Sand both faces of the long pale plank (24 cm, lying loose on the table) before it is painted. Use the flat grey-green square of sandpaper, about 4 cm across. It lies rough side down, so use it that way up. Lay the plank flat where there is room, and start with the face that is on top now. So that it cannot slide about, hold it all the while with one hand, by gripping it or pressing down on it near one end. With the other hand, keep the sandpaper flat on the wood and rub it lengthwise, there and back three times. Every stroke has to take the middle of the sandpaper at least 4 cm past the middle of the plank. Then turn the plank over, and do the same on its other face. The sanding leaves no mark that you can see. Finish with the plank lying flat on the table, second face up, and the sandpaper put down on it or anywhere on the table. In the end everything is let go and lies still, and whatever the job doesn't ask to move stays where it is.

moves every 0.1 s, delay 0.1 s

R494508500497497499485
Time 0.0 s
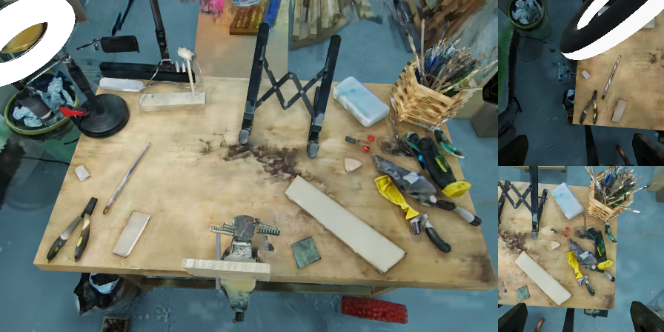C560 R578564311501587549600499501093 L418567307498589546600500504092

R489517500495494497485
R482528500491490495493
R480533500490488494500
R485527502492489494500
R486528502492489493500
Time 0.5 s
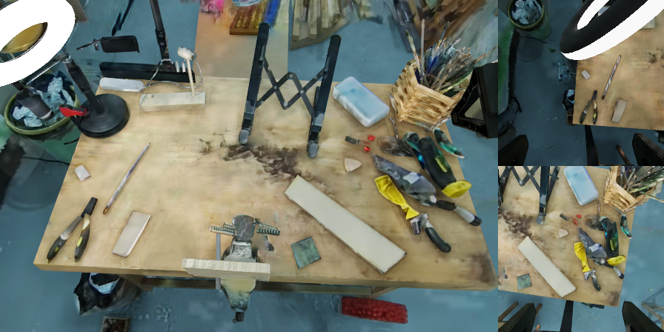C560 R569576310497593536599497516078 L418567307498589546600500504092

R484530503492488492500
R485527502492489493500
R485529503492489492500
R483530503492488492500
R485527502492489493500
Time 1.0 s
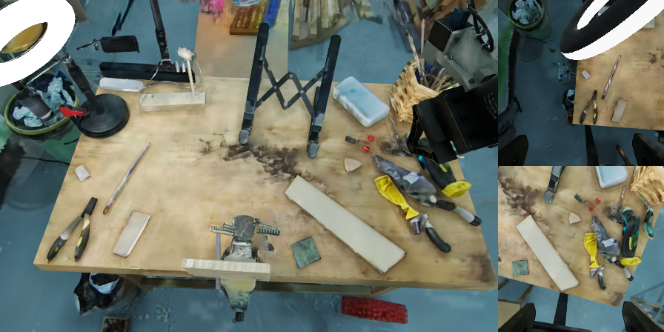C560 R561588310499597523594494533078 L418567307498589546600500504092

R485529502492488493500
R483530503492487493500
R484528503492488493500
R484530503491488493500
R483531503492487493500
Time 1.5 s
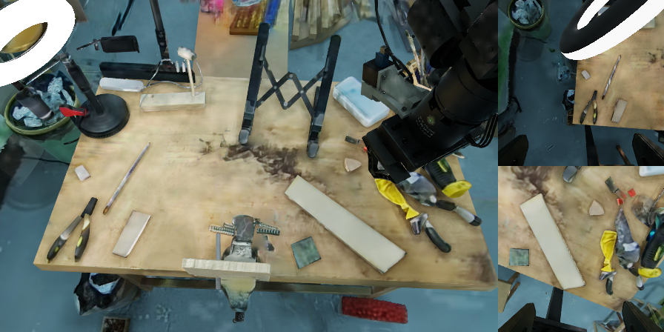C560 R553600310503600509587493548078 L418567307498589546600500504092

R484528502493488494500
R484530502492488493500
R482531503491487493500
R484529502492488494500
R485531503492488494500
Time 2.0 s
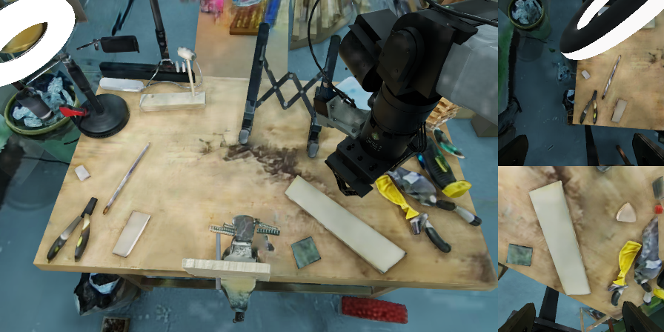C560 R546612309508600496579495561078 L418567307498589546600500504092

R485532504493488495500
R484535503493488494500
R489524503496491496500
R495520503498494497500
R498519504500496498500
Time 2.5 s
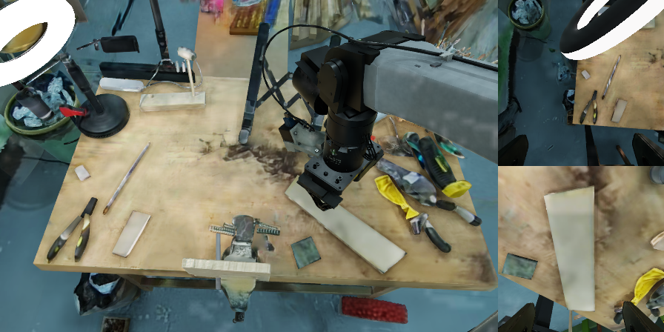C560 R541623310513599489571498570078 L418567307498589546600500504092

R499522503499496498500
R499521501498497497500
R499517502499497498500
R500514502500497498500
R501512502
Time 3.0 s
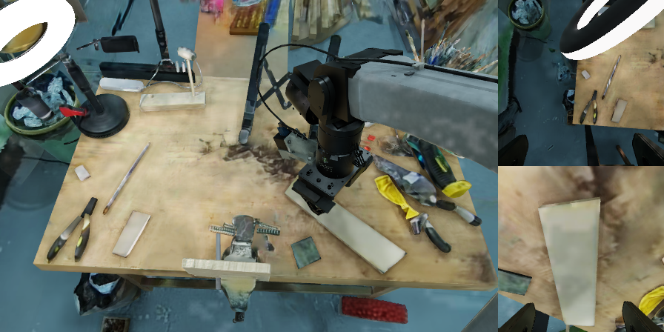C560 R540630311514598488570498572078 L418567307498589546600500504092

R501512502
R500512502
R501512502
R501510501
R501507501
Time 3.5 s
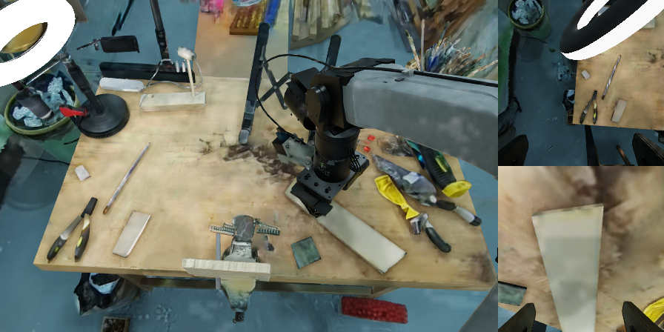C560 R540634311515598488569498572078 L418567307498589546600500504092

R501504501
R500504502
R500504502
R500504502
R501503502
R501503502
R501503501
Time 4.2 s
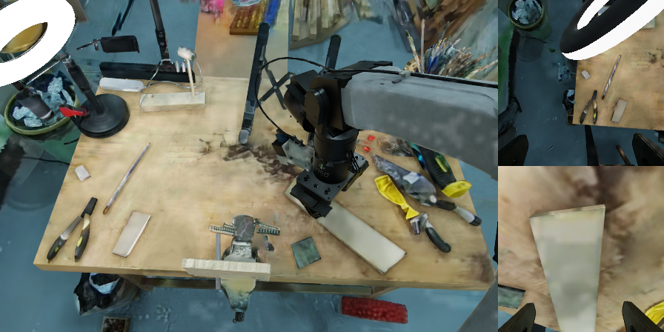C560 R540634311515598488569498572078 L418567307498589546600500504092

R500502501
R500502501
R500502501
R500502501
R501502501
R501502501
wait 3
R500503499499500499500
R500506498498500499500
R500506498
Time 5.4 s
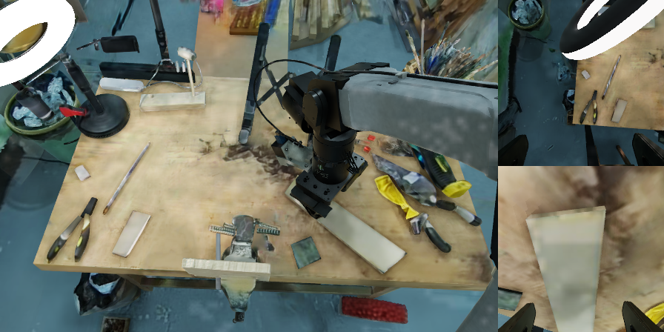C560 R540635311517598488568498573078 L418567307498589546600500504092

R499506498497500499500
R499506498497500498500
R499505499
R498504500498500499500
R499503501
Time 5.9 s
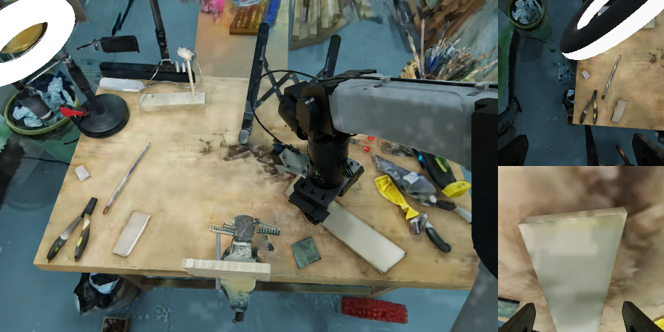C560 R540639310519597484568499574078 L418567307498589546600500504092

R498503501
R499503500499500499500
R500504499498500499500
R500504500
R500504500498501499500
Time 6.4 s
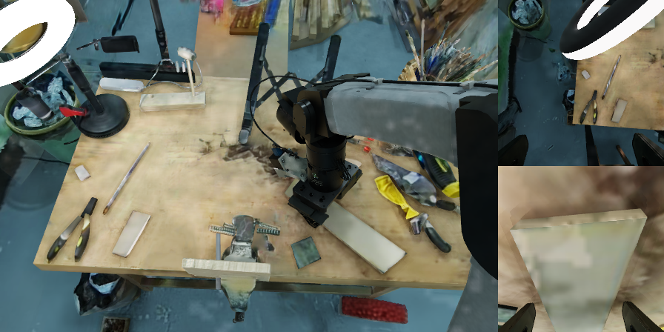C560 R540641309520596482567500574078 L418567307498589546600500504092

R500500500500500500500
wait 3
R500500500500500500463
R500500500500500500463
R500500500500500500482
R500500500500500500490
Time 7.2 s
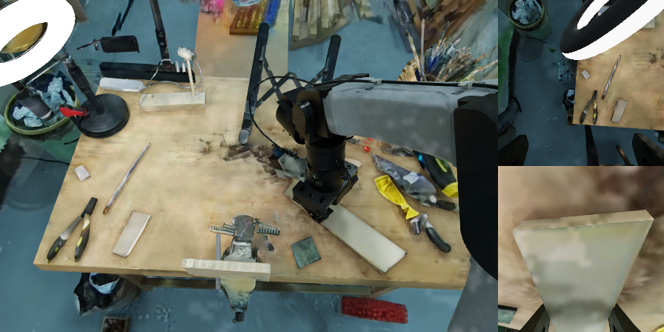C560 R540641309520596482567500574052 L418567307498589546600500504092

R500500500500500500490
R500500500500500500490
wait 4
R499487500500503500490 L500500500500500500494
R499474501500505500490 L500500500500500500494
R498467507501513500490
R494463519505520502490
R494466524506526503490 L504504500501503499500
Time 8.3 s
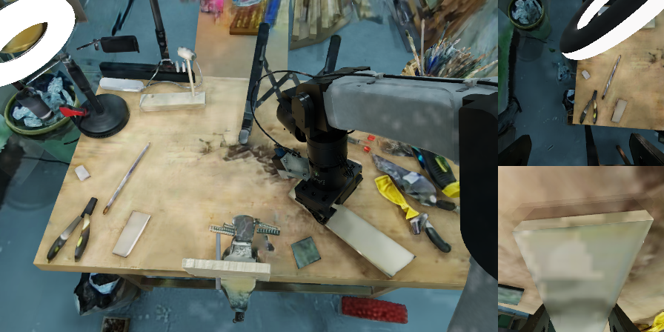C560 R541634309522595477573500568052 L418567307498589546600500504087

R498471523505530503490 L508508499502505499500
R499477521504531503490 L516513498504510497500
R499481519503531502490 L522513497507514497500
R498483518502532502490 L528513496508517496500
R499482519502532502490 L531515496508519495500
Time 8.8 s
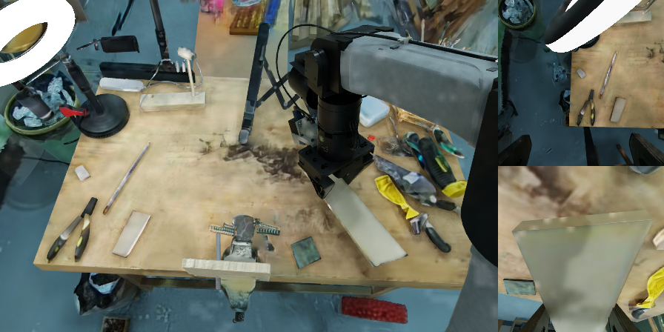C560 R542627315515596475590497543052 L422575306504588548600497495087

R499482519502532503490 L531516497508520495500
R499482519502532503490 L531516498508520495500
R499483519502532502490 L531516498508520495500
R499484518502532502490 L531516499508520495500
R499484518502532502490 L531516499508520495500
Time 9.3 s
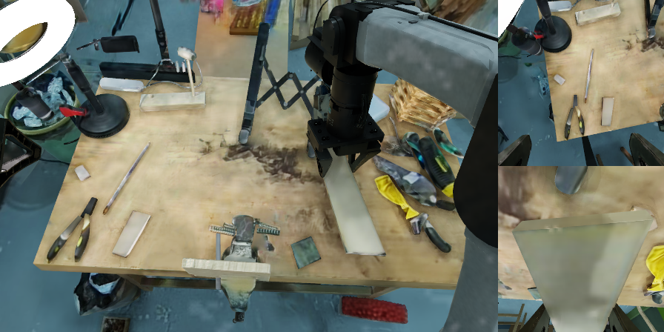C560 R542623321506596472600496509052 L431585306520584551597493475087

R499483518502532502490 L531516500509520494500
R498484518502533502490 L530516501509520494500
R498484517501533502490 L531516501508521494500
R496485516501533502490 L531517502508521494500
R496486516501532503490 L530517503508521494500
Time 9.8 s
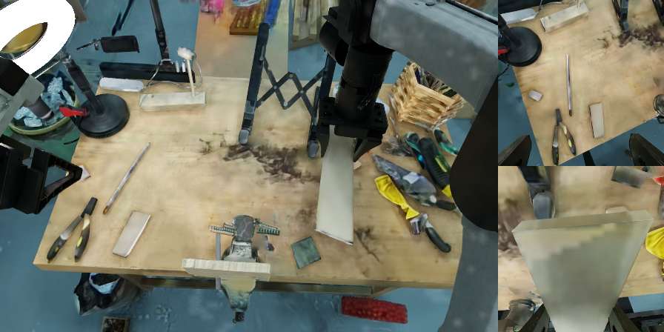C560 R543619326497596473596496474052 L441595307535578551588490454087

R494486514501532503490 L530518503508520494500
R493486513501533502490 L530519504508520494500
R491487512501533502490 L530522504507520494500
R489489512501533502490 L529522503506520494500
R486491511501533503490 L529521502506520494500
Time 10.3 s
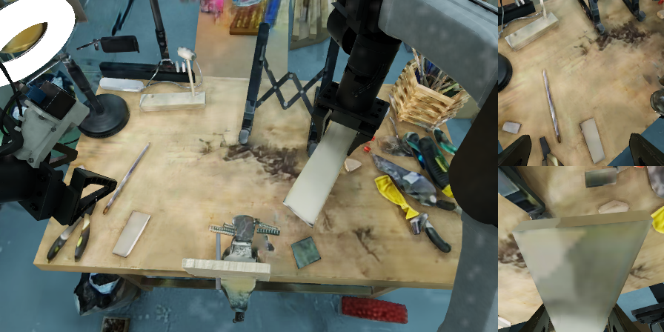C560 R540618329489596475582494442052 L449605310550572549576490436087

R483492511502533503490 L529521502506520494500
R475495505501533503490 L530520501507521494500
R469499497500533502490 L530520500506521494500
R462502488499530502490 L528517499506519494500
R458499484500528503490 L526515499506518494500
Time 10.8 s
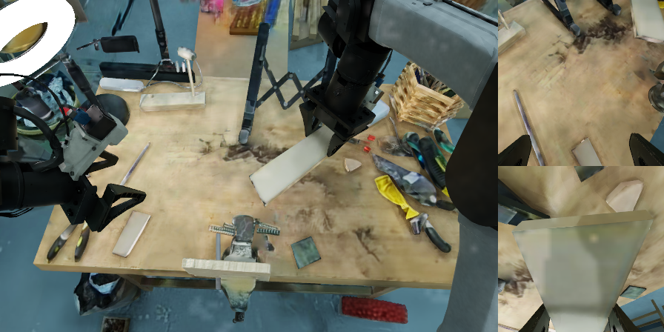C560 R532624331483597481556494417052 L458615312563566541561491421087

R462493485501526503490 L523512498506515494500
R466495484502524504490 L522511498505515494500
R468500483502522503490 L521511497505515495500
R470504480501520503490 L521511498505514495500
R479497486500515503490 L517506497504511495500
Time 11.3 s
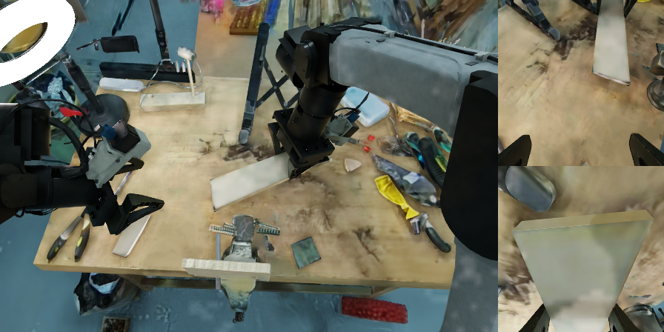C560 R518632324480597487536495407052 L465622313571562534548493412087

R488499491500512503490 L517506497504511495500
R492500498502509504490 L518506498505512495500
R495503498502507504490 L518509497504513495500
R496501498502506503490 L516507496504511495500
R495499499502505503490 L516504498505510495500
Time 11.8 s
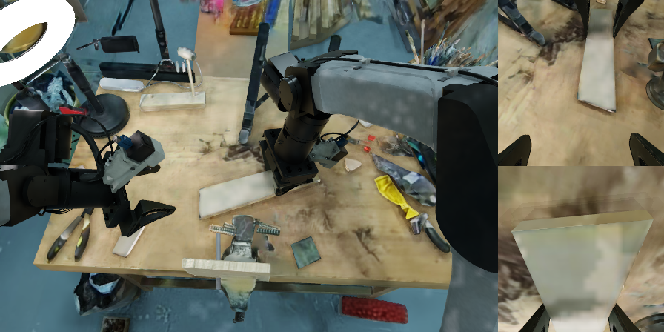C560 R515639321479597489527494404052 L469627314576558528538495408087

R495497500502504503490 L515503498504510495500
R496497500501504503490 L514504496503510496500
R497499500501503502490 L513503498504509496500
R498498500501503501490 L512498500505508496500
R499499500501503500490 L512498500504507496500
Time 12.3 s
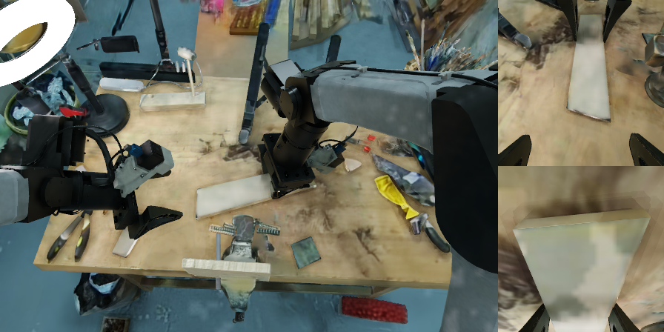C560 R514640321476596489525496403052 L472630313579557523531495405087

R500501500501503500490 L512499501504507496500
R500503500501503500490 L511498502504507496500
R500502500 L509497501504506496500
R500502500 L508493503504505496500
R500502499 L508492503504505497500
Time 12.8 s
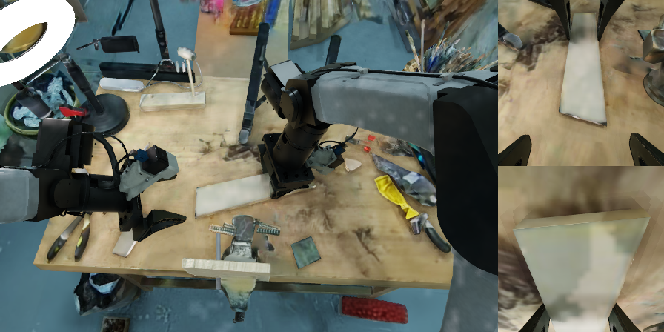C560 R514640321475596490524497403052 L473632312580556521528496404087

R500502499 L507492503504504497500
R500502499 L507492503504504497500
R500502499 L507492503503504497500
R501502499 L507492503503504497500
R501502499 L507492503503503497500
R500502499 L506492503503503497500
R500502499 L506492503503503497500
R501502499 L506492503503503497500
R501502499 L506492503503503497500
R501502499 L506492504503503497500
R501502499 L506492503503503497500
R500502499 L506492504503503497500
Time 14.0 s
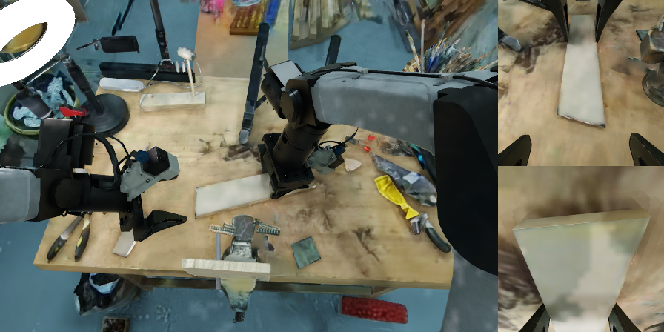C560 R514640321475596491524497403052 L474632312581555520527496404087

R500502499 L505493504503503497500
R501502499 L505493504503503497500
R500502499 L505493504503502498500
R500502499 L504493505503502498500
R500502499 L504493505503502498500
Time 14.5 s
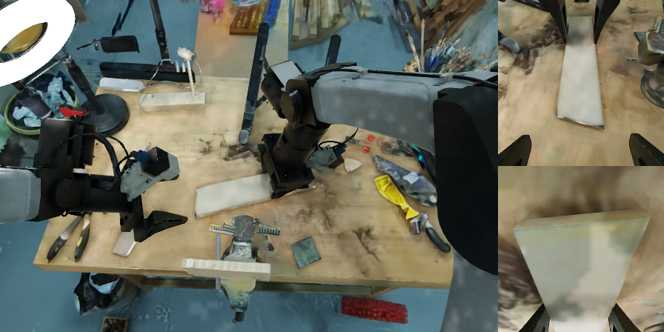C560 R514640321475596491524497403052 L474631312581555520526496404087

R501502499 L504493505503502498500
R501502499 L504493505503502498500
R500502499 L504493505503502498500
R500502499 L503494504503502498500
R501502499 L502496502
R500502499 L501499501
R501502499 L501499501
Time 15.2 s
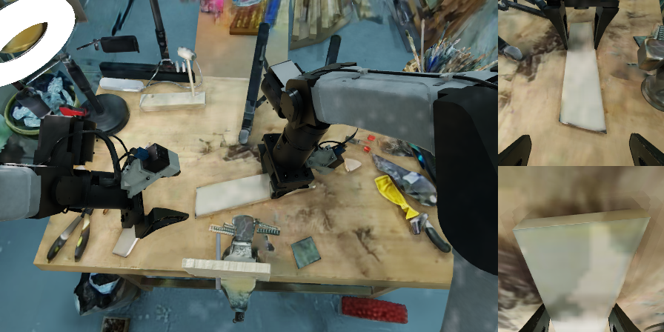C560 R514640321475596491524497403052 L475630313582553520525498403087

R501502499
R500502499
R501502499
R501502499500502499522 L501499501500500500493
R500502499500502499522 L501500501500500500493
R501502499499502499515 L500500500
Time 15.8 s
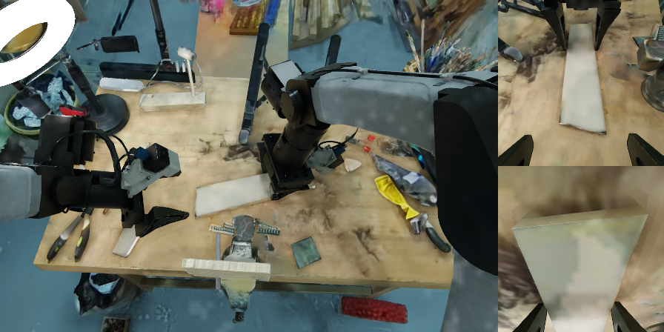C560 R514640321475596491524497403073 L475630313583553520525498403080

R502502499
R501502499
R501502499
R500492502502502500500 L501501501
R499482504505502502500 L503502501
R507473497508500504500 L507504502501500500500
R516464490511499506500 L509506503
R522469482510497506500 L508509501499498500500
